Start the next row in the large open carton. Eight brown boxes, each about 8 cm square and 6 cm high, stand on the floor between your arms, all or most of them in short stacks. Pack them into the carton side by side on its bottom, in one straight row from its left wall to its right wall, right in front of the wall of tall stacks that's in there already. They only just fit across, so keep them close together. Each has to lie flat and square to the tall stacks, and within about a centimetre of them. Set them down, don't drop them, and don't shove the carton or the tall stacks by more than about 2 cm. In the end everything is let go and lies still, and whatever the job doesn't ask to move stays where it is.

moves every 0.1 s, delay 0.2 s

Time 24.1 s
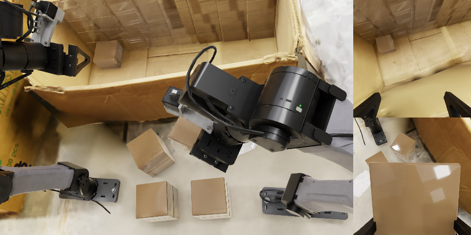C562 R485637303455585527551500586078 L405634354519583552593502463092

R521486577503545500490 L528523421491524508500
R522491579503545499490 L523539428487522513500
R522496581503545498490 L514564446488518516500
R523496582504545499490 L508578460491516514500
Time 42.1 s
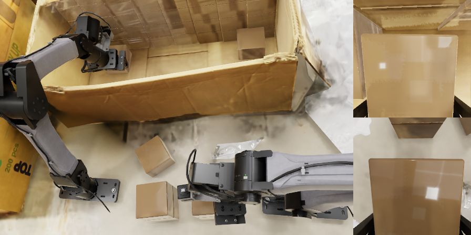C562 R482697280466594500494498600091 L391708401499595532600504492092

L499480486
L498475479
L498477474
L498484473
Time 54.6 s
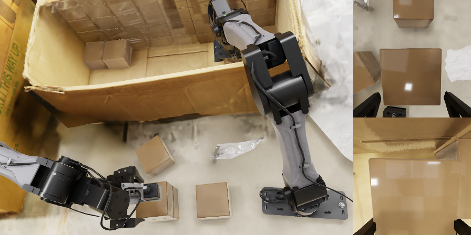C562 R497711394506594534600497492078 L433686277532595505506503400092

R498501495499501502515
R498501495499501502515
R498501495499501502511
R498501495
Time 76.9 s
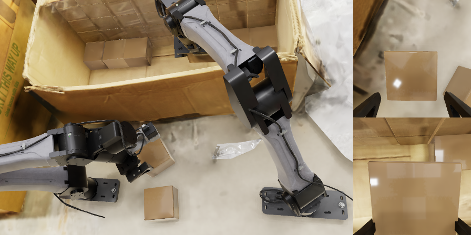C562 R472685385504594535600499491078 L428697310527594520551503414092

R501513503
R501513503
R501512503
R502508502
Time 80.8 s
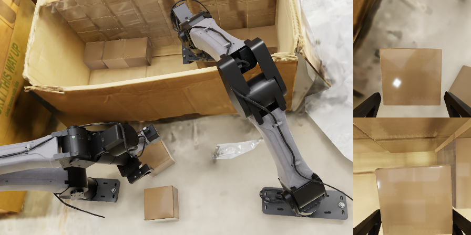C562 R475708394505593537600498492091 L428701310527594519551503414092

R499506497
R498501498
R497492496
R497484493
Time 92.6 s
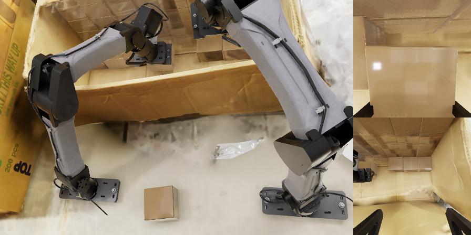C562 R498633362506581559600498492091 L434704398499594533600504492078

L498515493
L498513493497500500515
L497512493497500500515
L497512492497500500512
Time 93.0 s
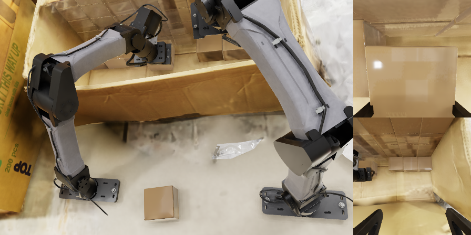C562 R498633362506581559600498492091 L433706399499594535600504492079

L497511492497500500500
L498507494
L500502498
hold
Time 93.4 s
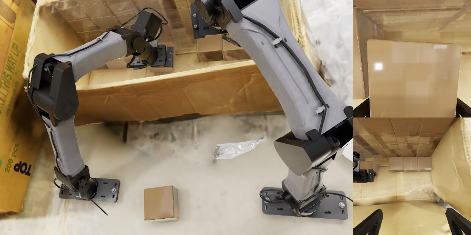C562 R498633362506581559600498492091 L433708398499594533600504492092

hold
L499492496
L499485493
L498479485
L498474477
L498472472
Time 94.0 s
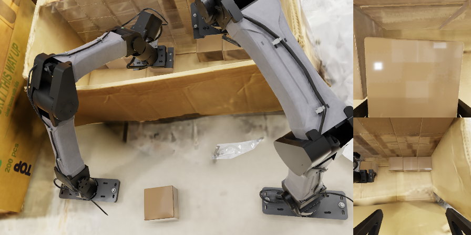C562 R498633362506581559600498492091 L433709397500595533600503492092

L499471473
L501477479
L502484484
L501487489
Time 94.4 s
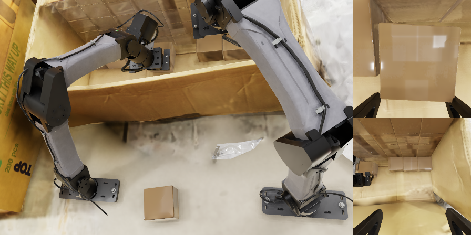C562 R498633362506581559600498492091 L431705393500594533600503492092

L500488490
L500488490
L500488490
L500488491
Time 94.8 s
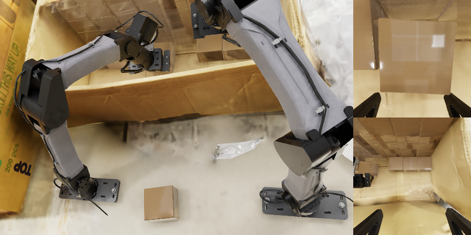C562 R498633362506581559600498492091 L432704391500594533600502492092

L499490495
L498495498
L497500500
L498502501
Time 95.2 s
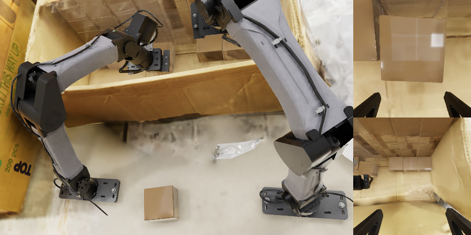C562 R498633362506581559600498492091 L432701389501594533600502492092

L499501501
hold
hold
hold
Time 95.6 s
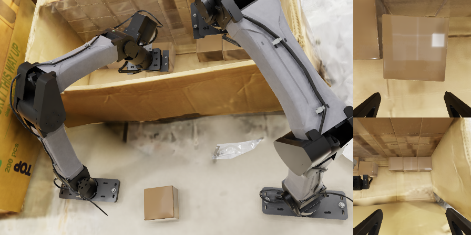C562 R498633362506581559600498492091 L432701389500594533600503492092

hold
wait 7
L501507501499500500460
L501512501499500500460
L502518502499500500470
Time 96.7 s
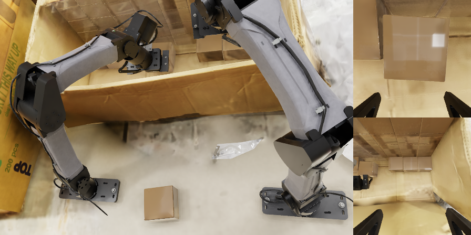C562 R498633362506581559600498492091 L432701389499594533600503493082

L502523503499500500490
L504524505500500500495
L506523507
L506516514503500499500
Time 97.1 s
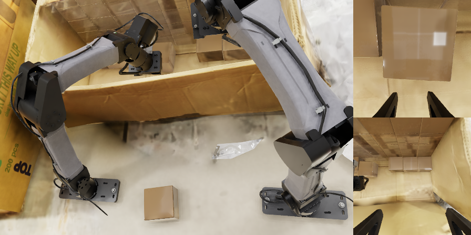C562 R498633362506581559600498492091 L431704388498595531600504493044

L506511521506500498500
L505507528507500498500
L504505533508501498500
L505503533509501498500
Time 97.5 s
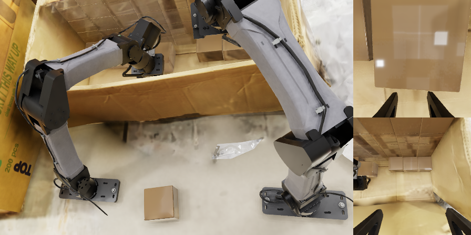C562 R498633362506581559600498492091 L431708389498595531600505493043

L504499536510501498500
L503496534509501498500
L503495531508501498500
L503497526507501498500
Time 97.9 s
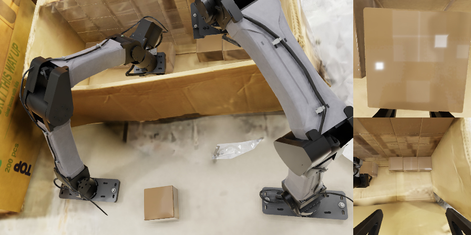C562 R498633362506581559600498492091 L432710393498594534600505492043

L502498522506500498500
L502498520506500499500
L502498519505500499500
L502498519505500499500
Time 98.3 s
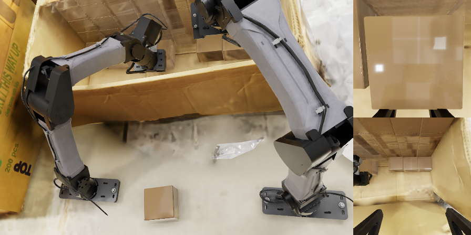C562 R498633362506581559600498492091 L432709395499593536600504492043

L503499519505500498500
L502499516505500498500
L501498511503500499500
L501498506
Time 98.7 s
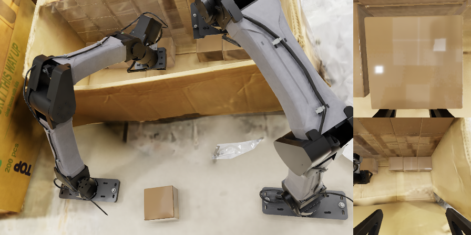C562 R498633362506581559600498492091 L432709398499592538600504492043

L502498503
hold
hold
hold
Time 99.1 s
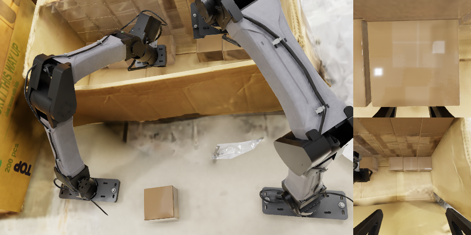C562 R498633362506581559600498492091 L433709400500591541600503492043

L499484488497500500500
L499466476495501500500
L498442462494500500500
L497419450494500500500
L498404444496500499540
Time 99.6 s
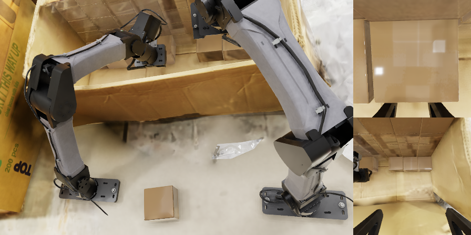C562 R498633362506581559600498492091 L432707399499592539600504492043

L499403440497500499540
L495412437498499501530
L490420436498498503510
L488422438503498503505
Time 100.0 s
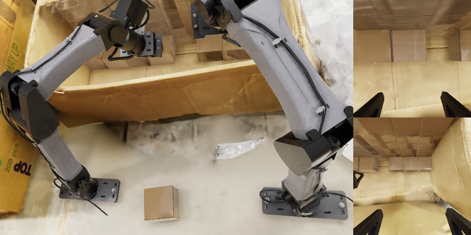C562 R498633362506581559600498492091 L434677389503591542600501491085

L487420441507498503500
L486425432508503503500
L487432425507508503500
L486456411501518505500
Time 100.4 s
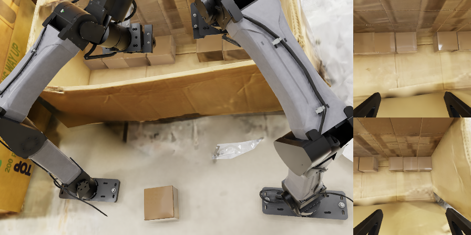C562 R498633362506581559600498492091 L436651376505586550599501489092

L486475403496525507500
L485493398493531508500
L486506397490535509500
L488519397489537509500
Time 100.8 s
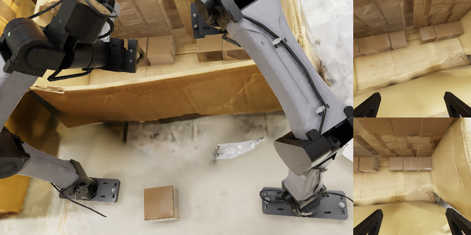C562 R498633362506581559600498492091 L437634351517582554595501469092

L490524399489538508500
L489539405488538511500
L487549413488537514500
L487564426490534514500
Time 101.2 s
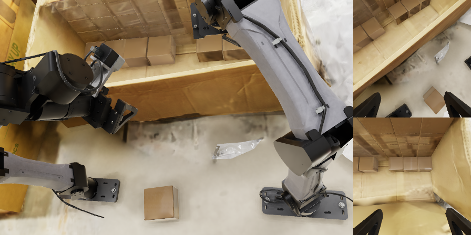C562 R498633362506581559600498492091 L437636320532586540574503433092

L489572434493533511500
L493574441494532506500
L500571444494532501500
L504570450494528498500
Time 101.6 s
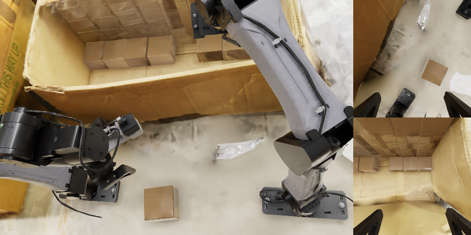C562 R498633362506581559600498492091 L433657296528593522543509410092

L506571453494526497500
L506564464494519496500
L507557474494513495500
L507541483494507494500
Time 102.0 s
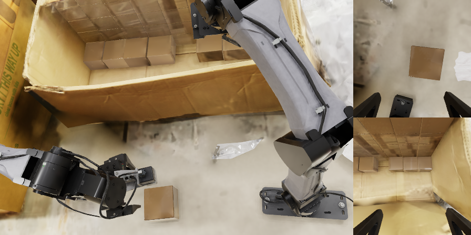C562 R498633362506581559600498492091 L431682283527595513515509402092

L506532487495504495500
L504518489495503496500
L500511491496503498500
L496507492496503499500
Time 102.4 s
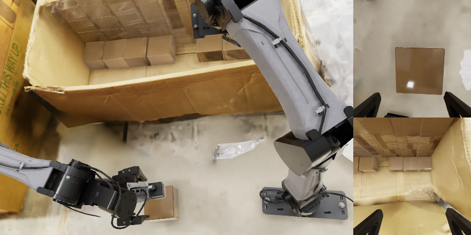C562 R498633362506581559600498492091 L433695279531595509509507401092

L493507493497503501500
L491507494497503502500
L490507494497503503500
L491506496498502502500
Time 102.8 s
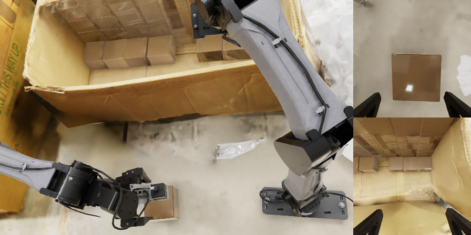C562 R498633362506581559600498492091 L435696279534594508509505401092

L494502497
L497500498
hold
hold
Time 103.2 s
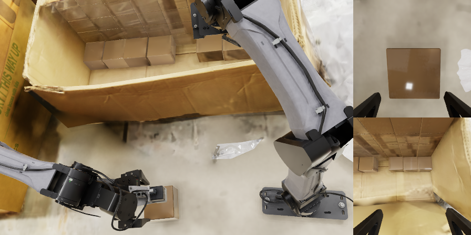C562 R498633362506581559600498492091 L432697278533594506506504400092

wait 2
L501504500
L502508498
L502510498
L503511499
L503508499
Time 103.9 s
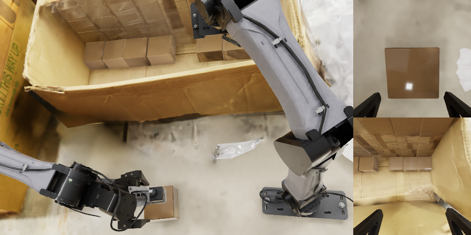C562 R498633362506581559600498492091 L432698277533594505505504400092

L504507499
L504504499
L503504499
L502503500
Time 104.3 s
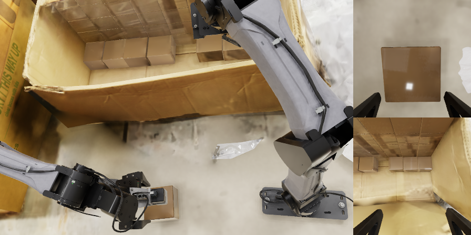C562 R498633362506581559600498492091 L432700277533594505505504400092

L502503500
L502503500
L502503500
L501503500
hold
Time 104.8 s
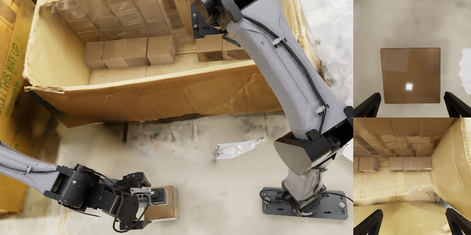C562 R498633362506581559600498492091 L433700277533594505505504400092

hold
hold
hold
L500502500
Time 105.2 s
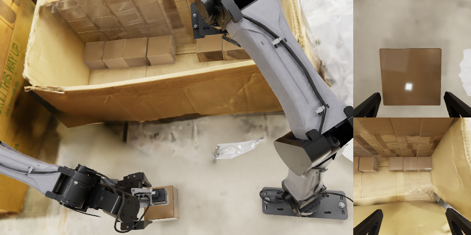C562 R498633362506581559600498492091 L433701277533594505506504400092

L500504500
L500506500
L500508500
L501510500
L501512500
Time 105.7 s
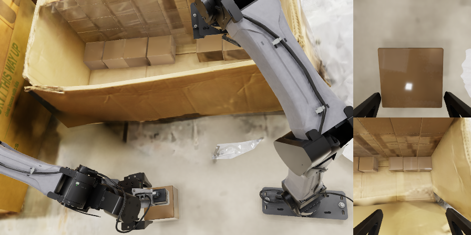C562 R498633362506581559600498492091 L433703277532594506506504400092

L502514500
L503514499
L503509499
L504503499
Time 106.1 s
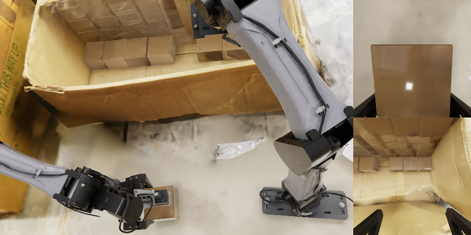C562 R498633362506581559600498492091 L432707277531595506506504400092

L504499499
L503498499
L502499500
hold
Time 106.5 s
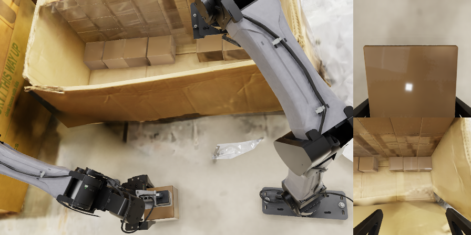C562 R498633362506581559600498492091 L432709277532595506506504400092

hold
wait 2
L500499500500500500473
L500499500500500500473
L500499500500500500485
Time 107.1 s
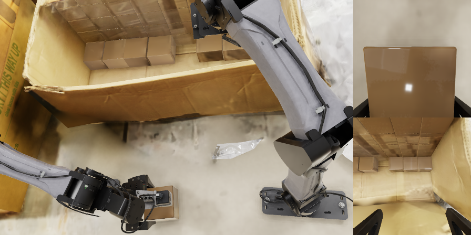C562 R498633362506581559600498492091 L433709277533594505506504400086

L500499500500500500487
L500499500500500500487
L500499500500500500487
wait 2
L500479500
L500459500
L502431504500497499490
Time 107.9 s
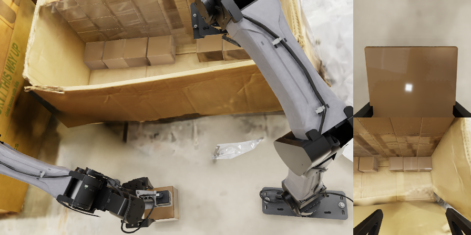C562 R498633362506581559600498492091 L433709277532594505506504400079

L501415510500494499490
L495415524501487502490
L489422537502481505490
L486428545503476507490
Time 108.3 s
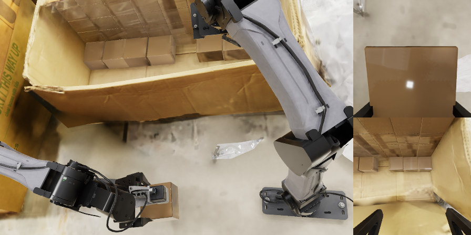C562 R498633362506581559600498492091 L438687276539592504509500400079

L486430546503475507490
L488431547504473504490
L488430547504473501490
L489433553505470498490
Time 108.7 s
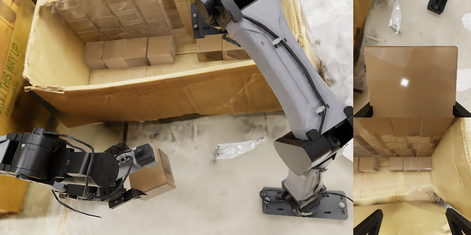C562 R498633362506581559600498492091 L441659288540591512532498405079

L491437559506468496490
L494452571507465496490
L497464578508463497490
L500481585508461500490
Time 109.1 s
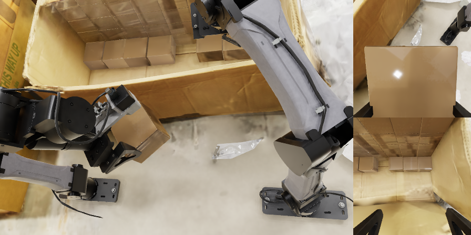C562 R498633362506581559600498492091 L444635304542587526559495419079

L504490588508461502490
L505497590508461501490
L506498591509461499490
L505510587506464499490
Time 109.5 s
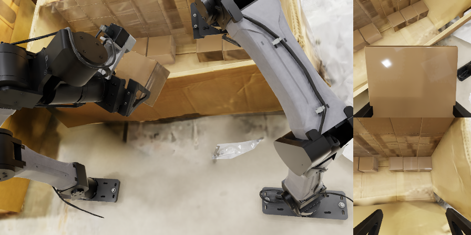C562 R498633362506581559600498492091 L448629331530584545585498448079

L506520584504467499490
L505542571497476502490
L507557559491483503490
L507568546488490503490
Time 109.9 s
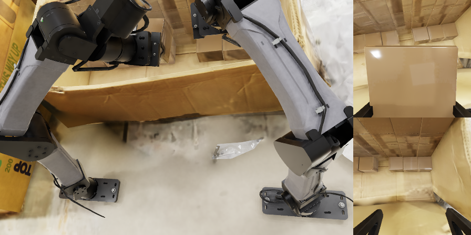C562 R498633362506581559600498492091 L451636358510584553598501481079

L509577538485495502490
L510581536487498500490
L512579540490500498490
L511567541495501497490
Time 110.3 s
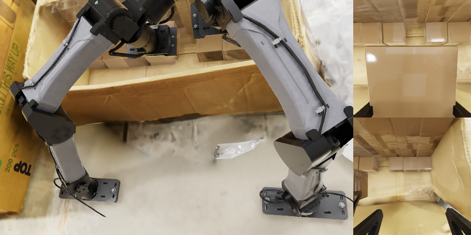C562 R498633362506581559600498492091 L451658372497591540600506493079

L512557541498502497490
L511541534500503497490
L508531527501503498490
L505520518
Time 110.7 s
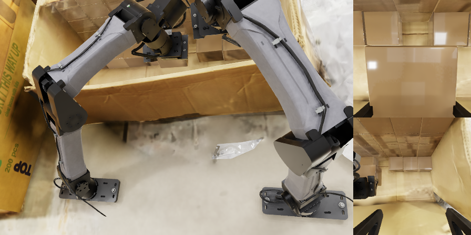C562 R498633362506581559600498492091 L453679383497595532600505494079

L502513511
L501510507
L499510505
L498510504
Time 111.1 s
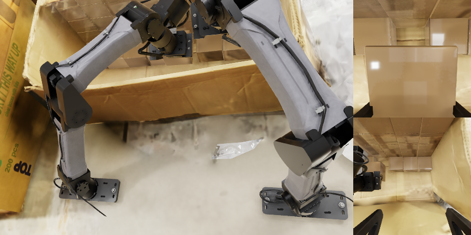C562 R498633362506581559600498492091 L455683387500594533600503492079

L498510504
L498509504
L498507503
L499503501
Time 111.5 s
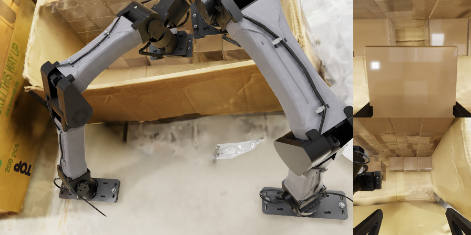C562 R498633362506581559600498492091 L455685387500594533600503491079

hold
hold
hold
L498510505
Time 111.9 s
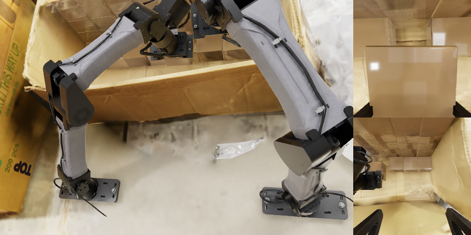C562 R498633362506581559600498492091 L455686388499595532600504491079

L496520510
L497534515
L499541520
L503543520
L505540518
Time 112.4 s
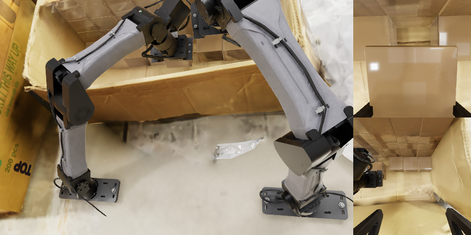C562 R498633362506581559600498492091 L453693390498595532600505492079

L506528514502500498490
L506518511502500497490
L505510508502500497490
L503508505
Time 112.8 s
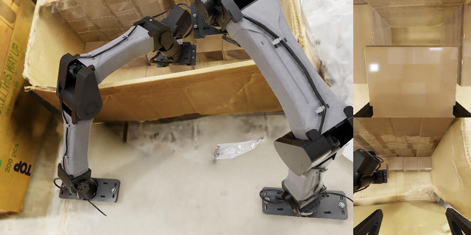C562 R498633362506581559600498492091 L453706395497595531600506492079

L502507503
L501506502
L501504501500500500515
L500504500500500500515
